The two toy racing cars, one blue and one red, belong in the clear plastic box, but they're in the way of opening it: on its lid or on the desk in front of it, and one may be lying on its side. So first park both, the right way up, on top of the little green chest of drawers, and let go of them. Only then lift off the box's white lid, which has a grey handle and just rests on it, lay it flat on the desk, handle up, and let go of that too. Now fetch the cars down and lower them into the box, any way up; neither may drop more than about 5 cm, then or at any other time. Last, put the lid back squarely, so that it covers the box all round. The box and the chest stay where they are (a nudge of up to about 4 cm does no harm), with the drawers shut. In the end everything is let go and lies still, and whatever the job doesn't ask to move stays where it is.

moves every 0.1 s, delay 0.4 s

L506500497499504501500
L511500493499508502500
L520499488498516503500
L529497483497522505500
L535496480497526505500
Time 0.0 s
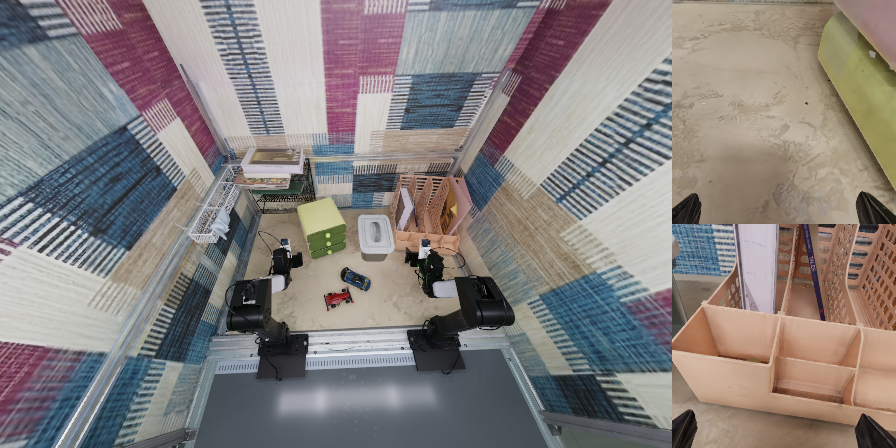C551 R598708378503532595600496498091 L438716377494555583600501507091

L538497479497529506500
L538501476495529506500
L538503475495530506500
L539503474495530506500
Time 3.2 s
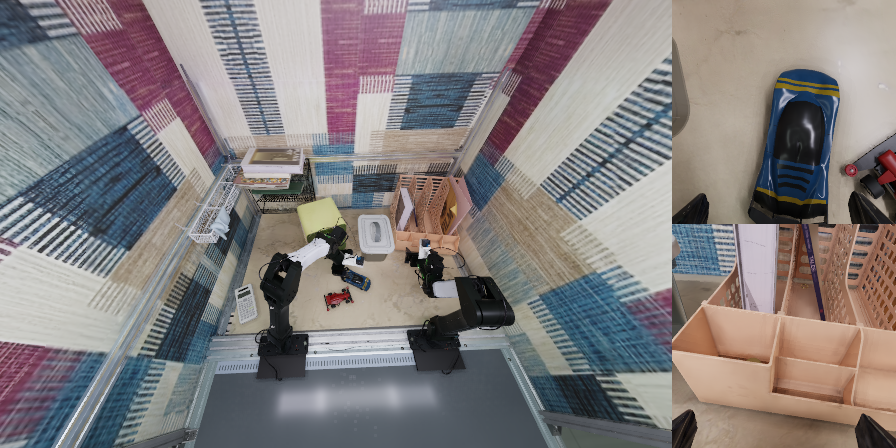C551 R598708378503532595600496498091 L516713351551585489469506405082

L509499488494508501500
L507500489494507501500
L504501490494505500500
L500501489494503500500
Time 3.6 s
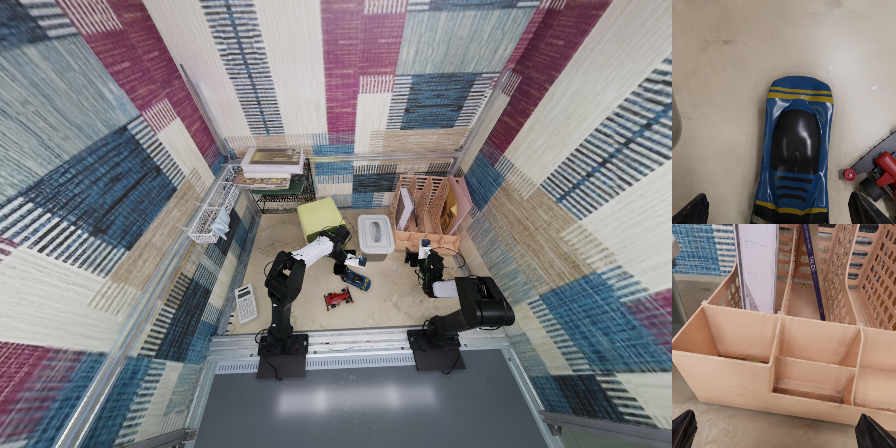C551 R598708378503532595600496498091 L518713350549586485463505407082

L500500490494502500500
L500500491494502500500
L501500491494502500500
L501500492495502499500
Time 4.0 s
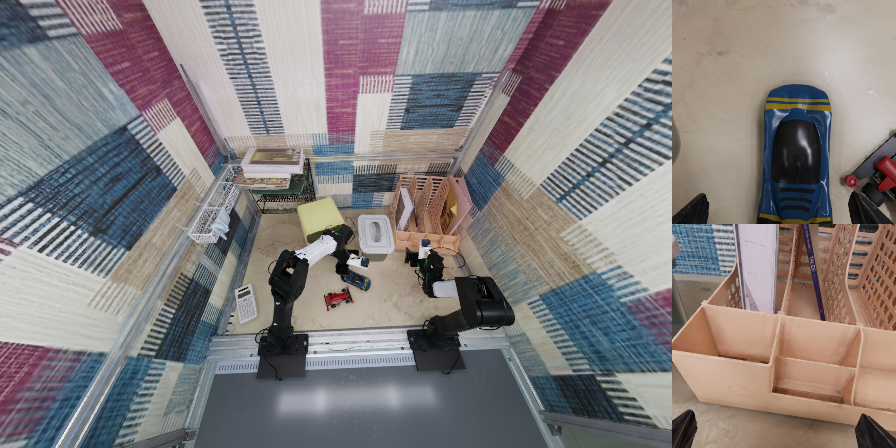C551 R598708378503532595600496498091 L520713349547586482459504409082

L501499494497501499500
L501499496
hold
hold
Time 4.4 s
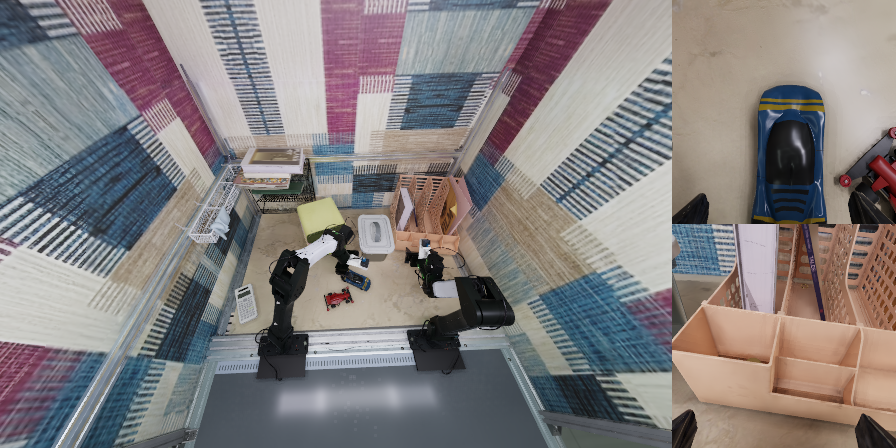C551 R598708378503532595600496498091 L520714348547586479457501409082

hold
hold
hold
L500507500498500497500
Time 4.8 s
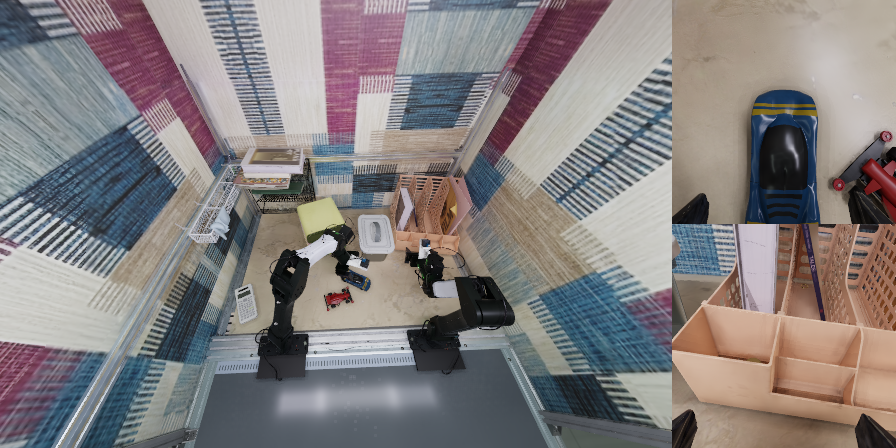C551 R598708378503532595600496498091 L520713347547585477457499410082

L500513499497501493500
L500523498494501489500
L501532498493501486500
L501534502495500488500
L502532504498500491500
L504523505501501493500
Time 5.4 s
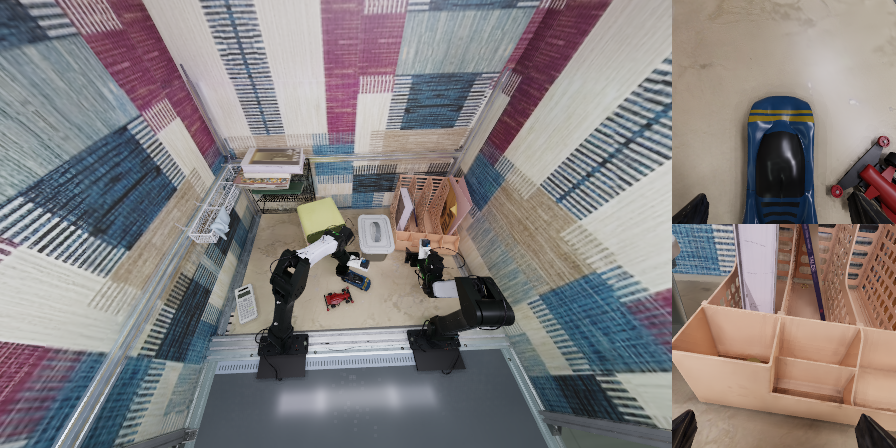C551 R598708378503532595600496498091 L521715345550583474455499410082

L503517506502500495500
L501510505502500497500
L499507504
L498505503500499499495
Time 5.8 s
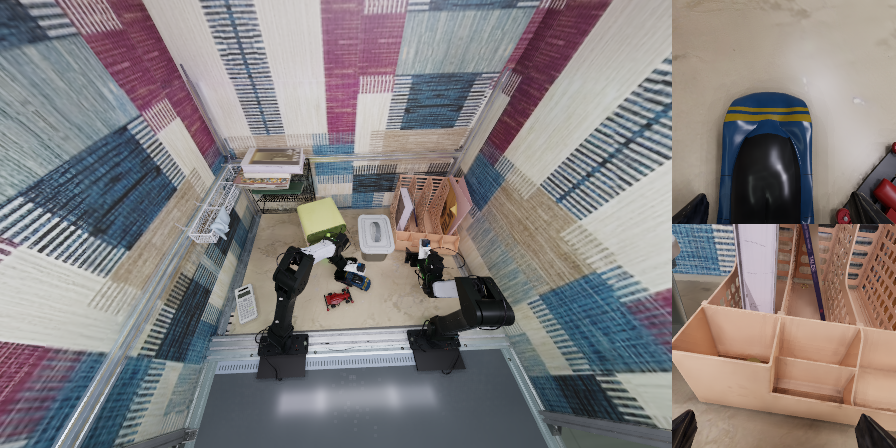C551 R598708378503532595600496498091 L521725344556576468455496411082

L498505502500499499495
L497505502499499499492
L497506501499499500492
L497505501499499500492
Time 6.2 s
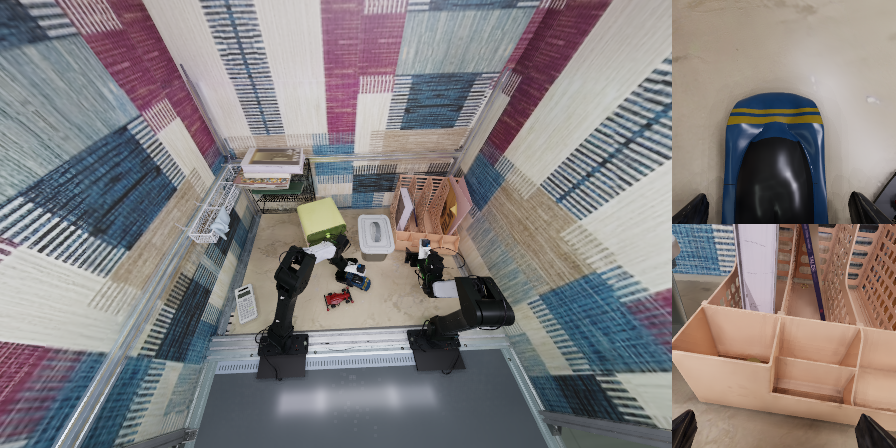C551 R598708378503532595600496498091 L522727345558575469454499411081

L497504500500500500492
L499501500500500500492
L499500500500500500492
L499500500500500500495
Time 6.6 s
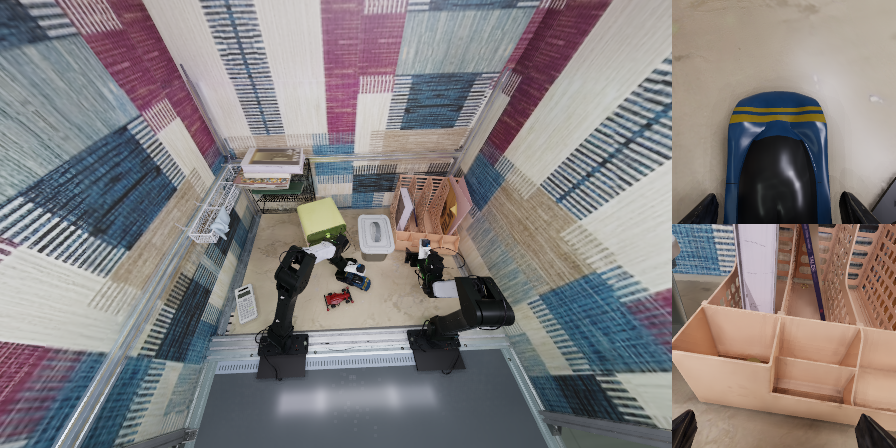C551 R598708378503532595600496498091 L522728345559575469455499411070

L499500500500500500495
L499489500500500501506
L499478500
L499467500503500507500
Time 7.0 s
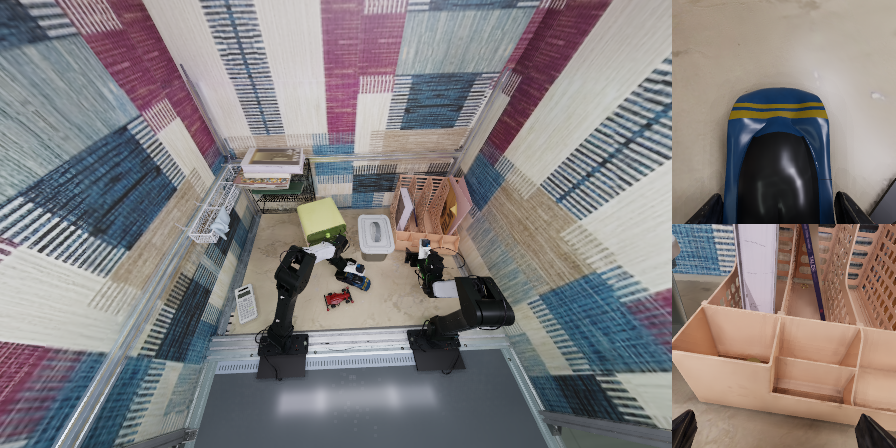C551 R598708378503532595600496498091 L521728345559575469455500411065

L500457502507500512500
L502454505510500513500
L502453504511500511500
L501463502508499507500
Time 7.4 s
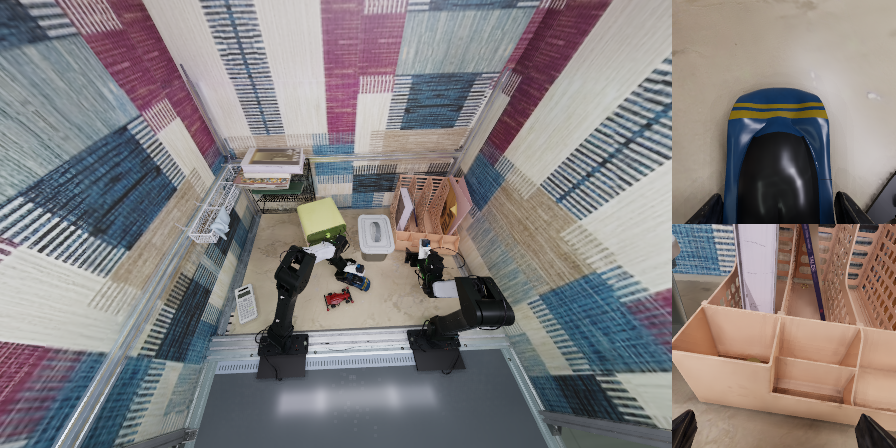C551 R598708378503532595600496498091 L521728344558575468455497411065

L498474501505498505500
L498480502504498503500
L501479504505498501500
L503479505505499500500
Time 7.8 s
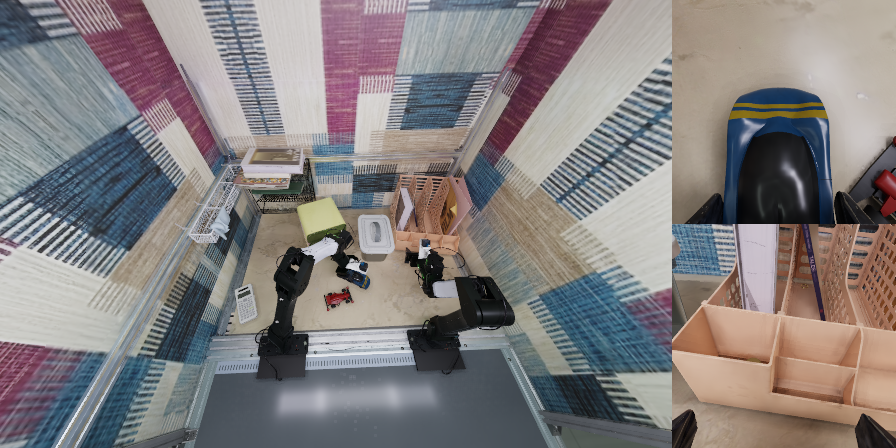C551 R598708378503532595600496498091 L521721345549582471453497412065

L504478505505499499500
L504479504505499499500
L504483503504499498500
L502491501
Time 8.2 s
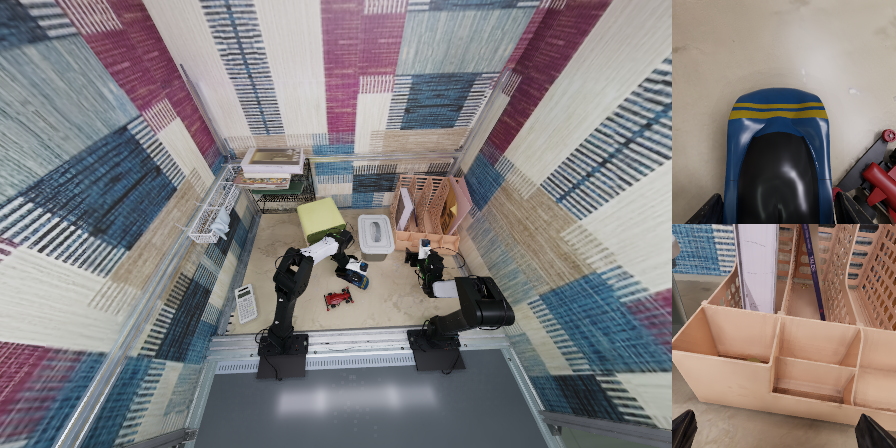C551 R598708378503532595600496498091 L519720345546584472454495411065

hold
L500504500
L500504500
L500504500
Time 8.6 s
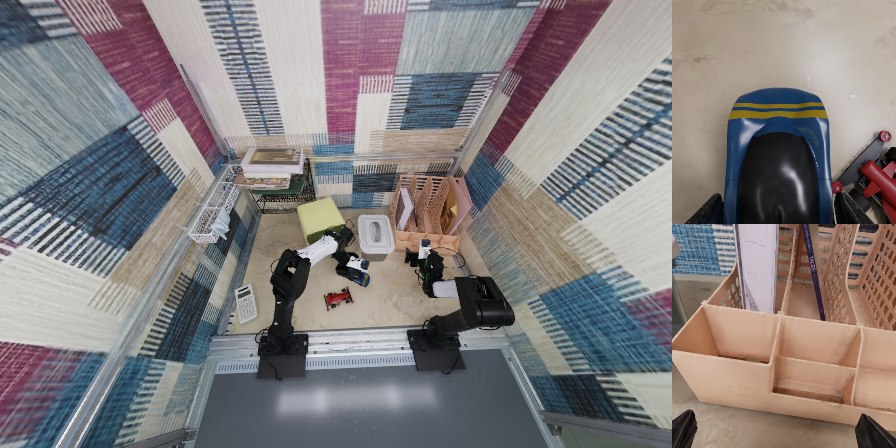C551 R598708378503532595600496498091 L520714346547585476455499411065

L500504500
L500504500
L500504500
L500504500
L500504500
L500504500
L495493505499496500500
L489482510499492499500
L481463519500485498500
L475444527501478496500
L472427533502474494500
L472418532503473493500
L472420529502473493500
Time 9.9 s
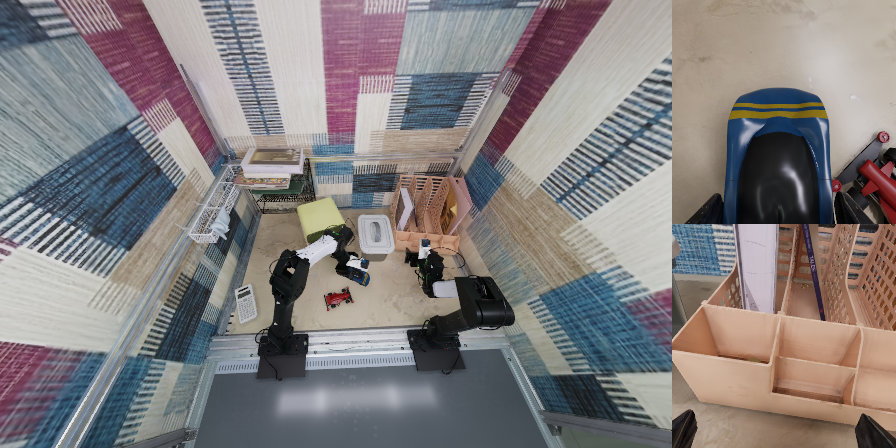C551 R598708378503532595600496498091 L519714347547585477458498409065

L471426524499473494500
L471429523498473494500
L470429523498473494500
L471432525499473494500
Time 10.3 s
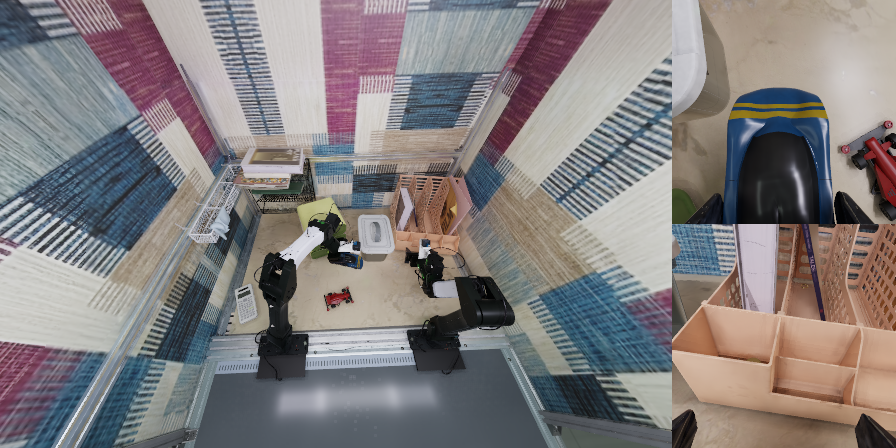C551 R598708378503532595600496498091 L510696359554584492483502402065

L471438526499473494500
L474458530497474495500
L477478535495475496500
L483496531494480498500
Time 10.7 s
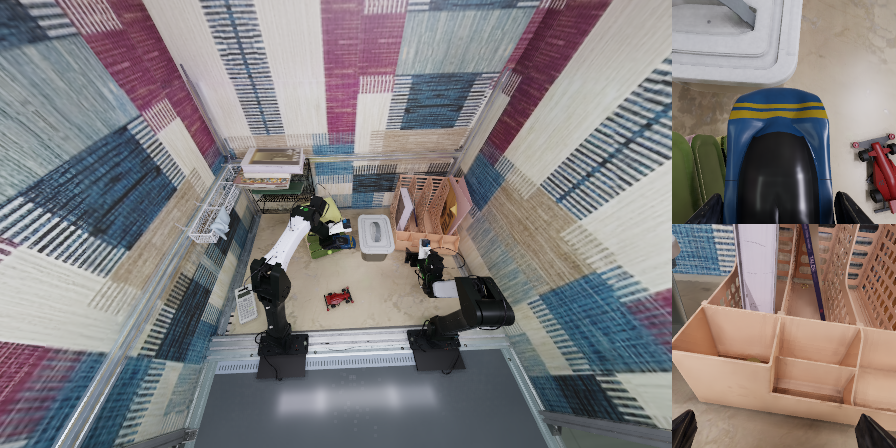C551 R598708378503532595600496498091 L501675369558581509511504401065

L485505535496480498500
L485504540498479498500
L486499542502480497500
L487500547505481497500
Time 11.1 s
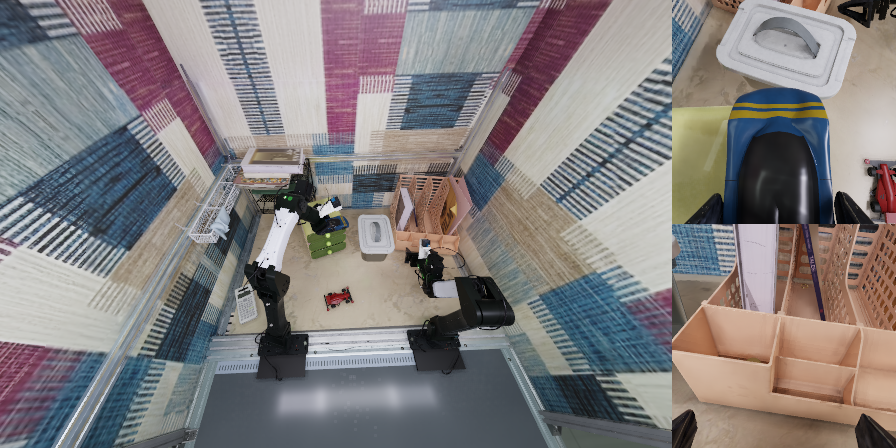C551 R598708378503532595600496498091 L494659379559577525535503406065

L489502544506483497500
L492502541506485497500
L494500534507489498500
L496503527507492499500
